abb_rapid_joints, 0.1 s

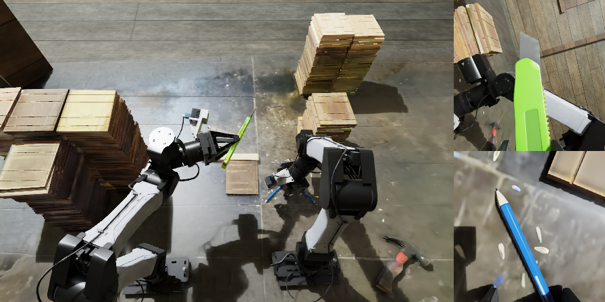R joints -6 101 54 -52 -18 -115, 252 -202 17, -11 32 -94, 95 30 -1, 51. L joints -22 68 39 30 54 -76, 265 -22 313, 25 -97 2, -27 -5 96, 33. Camera -117 9 875, 53 -2 -85, -5 -100 -1
T_ROB_R: MoveAbsJ [-5.8,101.4,54.5,-51.8,-17.8,-114.8], vmax, fine, tool0;
T_ROB_R: g_MoveTo 51.2;
T_ROB_L: MoveAbsJ [-21.5,67.9,39.4,30.1,53.9,-75.9], vmax, fine, tool0;
T_ROB_L: g_MoveTo 33.1;

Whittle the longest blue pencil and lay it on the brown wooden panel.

T_ROB_R: MoveAbsJ [-5.3,101.7,54.0,-51.1,-17.7,-114.9], vmax, fine, tool0;
T_ROB_R: g_MoveTo 51.9;
T_ROB_L: g_MoveTo 0.0;
